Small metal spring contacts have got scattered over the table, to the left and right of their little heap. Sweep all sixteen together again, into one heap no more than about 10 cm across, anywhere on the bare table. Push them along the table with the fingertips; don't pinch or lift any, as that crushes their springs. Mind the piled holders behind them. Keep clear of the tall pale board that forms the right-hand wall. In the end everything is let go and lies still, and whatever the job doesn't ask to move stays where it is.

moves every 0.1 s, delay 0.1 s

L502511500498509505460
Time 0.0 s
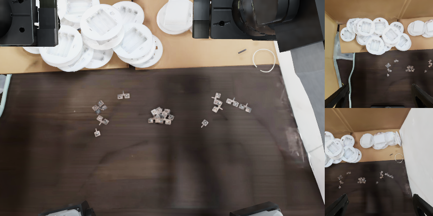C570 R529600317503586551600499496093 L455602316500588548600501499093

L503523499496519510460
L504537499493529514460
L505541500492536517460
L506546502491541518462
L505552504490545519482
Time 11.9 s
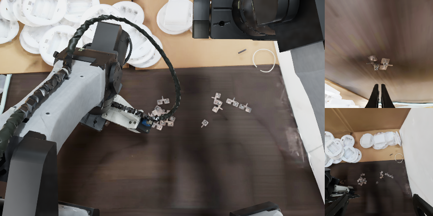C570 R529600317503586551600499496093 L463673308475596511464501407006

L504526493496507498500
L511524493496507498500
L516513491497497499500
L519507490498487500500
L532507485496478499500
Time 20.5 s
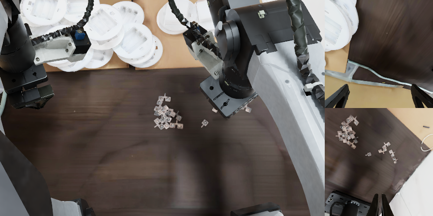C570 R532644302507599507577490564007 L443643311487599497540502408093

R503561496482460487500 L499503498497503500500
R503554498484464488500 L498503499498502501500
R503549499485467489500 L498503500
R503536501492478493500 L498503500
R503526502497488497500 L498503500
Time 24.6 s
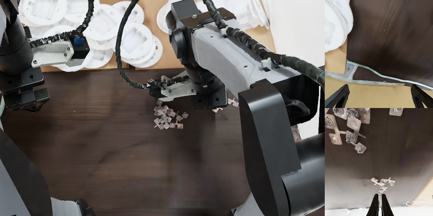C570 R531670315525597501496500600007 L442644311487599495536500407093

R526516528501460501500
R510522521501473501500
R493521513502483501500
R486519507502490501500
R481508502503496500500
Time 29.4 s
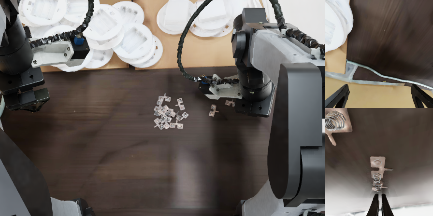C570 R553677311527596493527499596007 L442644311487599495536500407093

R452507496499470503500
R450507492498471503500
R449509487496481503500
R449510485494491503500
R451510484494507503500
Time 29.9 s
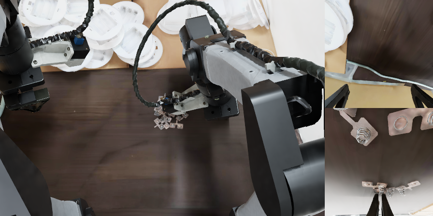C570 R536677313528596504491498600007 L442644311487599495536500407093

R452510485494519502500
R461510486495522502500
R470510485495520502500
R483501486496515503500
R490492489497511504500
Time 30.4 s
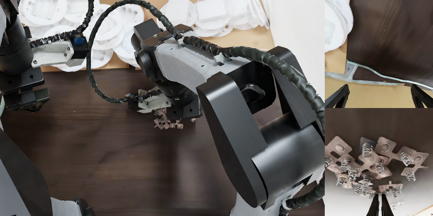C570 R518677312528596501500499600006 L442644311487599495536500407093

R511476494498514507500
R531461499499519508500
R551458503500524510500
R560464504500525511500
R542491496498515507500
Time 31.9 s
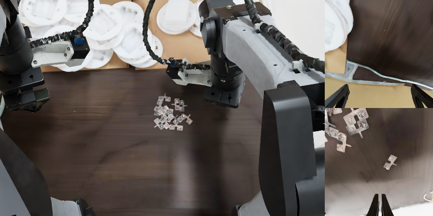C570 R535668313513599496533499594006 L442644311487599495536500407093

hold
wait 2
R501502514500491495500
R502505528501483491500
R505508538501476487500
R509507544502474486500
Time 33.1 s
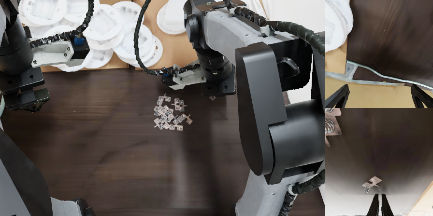C570 R535677322525597498503501600006 L442644311487599495536500407093

R486496503504471498500
R474496492504469500500
R466496481503469500500
R461496471501480501500
R460496468500492501500
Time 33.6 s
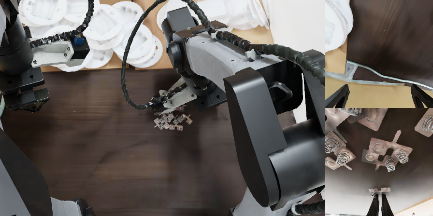C570 R527677317526596510467500594006 L442644311487599495536500407093

R466498479499509502500
R473499487499522502500
R486490496500522502500
R492481501502517502500
R508472502503520504500
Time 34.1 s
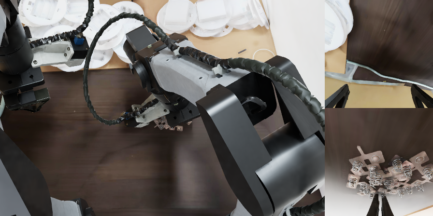C570 R515677311525596507472500596006 L442644311487599495536500407093

R520467503502527506500
R533465505503535508500
R541466506503540509500
R541479502500538508500
R537490500498534508500
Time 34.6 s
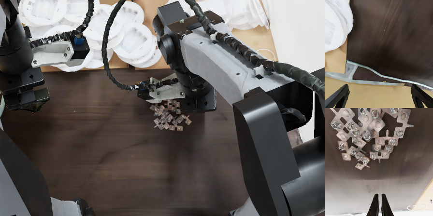C570 R525669312519598500508498600006 L442644311487599495536500407093

R522495499499522506500
R509495500500512504500
R500494500501505502500
R499494500501503501500
R500494501
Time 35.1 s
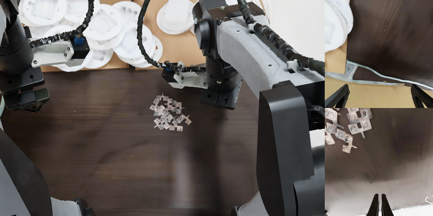C570 R533668312513599494531501595006 L442644311487599495536500407093

R500494501
R500494502
R500494503
R500495503
R500496503
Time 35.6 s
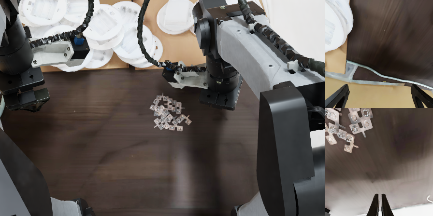C570 R533668312513599494533502595006 L442644311487599495536500407093

R500498502
hold
hold
hold
hold
R503492500500499500540
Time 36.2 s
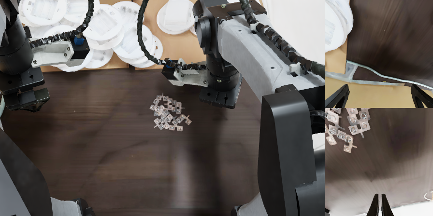C570 R533667312513599495533500594006 L442644311487599495536500407093

R505482500500498500540
R512472501500498499540
R518467500500498498540
R522472497498499499539
R524479493497500500520
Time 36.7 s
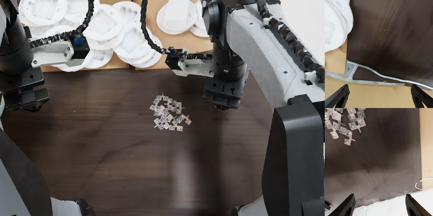C570 R535658315512599498533498594081 L442644311487599495536500407093

R517489492496499499505
R509495493497498499500
R503498496498497499500
R501499498499497499500
hold
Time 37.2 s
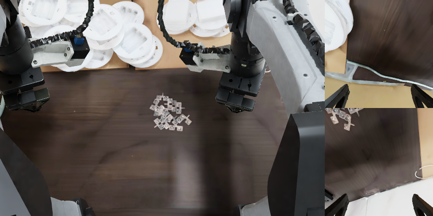C570 R540654313512599495535500594093 L442644311487599495536500407093

hold
hold
hold
hold
hold
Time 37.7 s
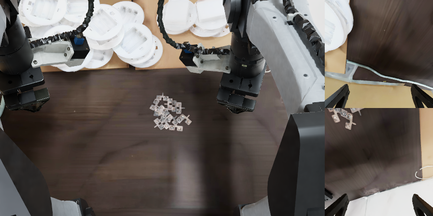C570 R540654313512599495534501594093 L442644311487599495536500407093

hold
hold
hold
hold
hold
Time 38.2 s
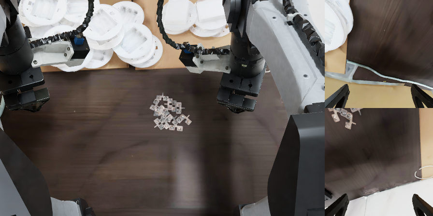C570 R541654313513599495533500594093 L442644311487599495536500407093

hold
hold
hold
hold
hold
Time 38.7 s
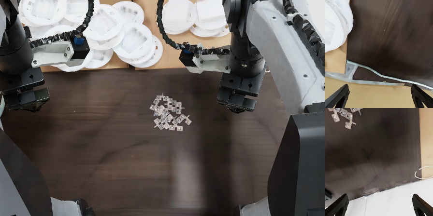C570 R540654313513599495533500594093 L442644311487599495536500407093

done
